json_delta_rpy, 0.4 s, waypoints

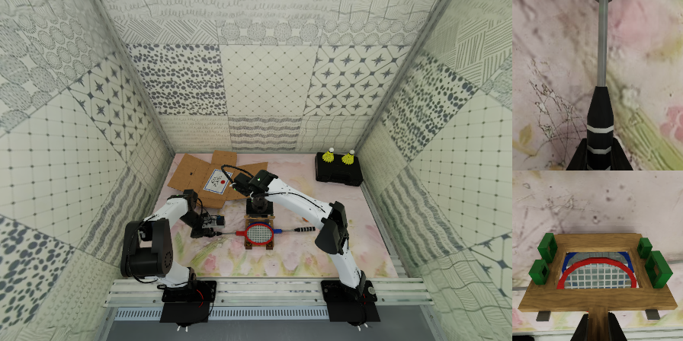R 250 36 145, 4 -1 -100, -1 -100 1, 16. L 212 252 41, -12 -42 -90, -99 -1 13, 18. Camera -94 53 859, 63 0 -77, 0 -100 0

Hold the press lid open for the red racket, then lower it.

{"right": {"rotation": {"roll": 0.0, "pitch": -0.8, "yaw": 0.0}, "grip": 0.00}, "left": {"position": {"x": 18.0, "y": -0.5, "z": -11.0}, "rotation": {"roll": -0.8, "pitch": -2.3, "yaw": -0.6}, "grip": 0.03}}
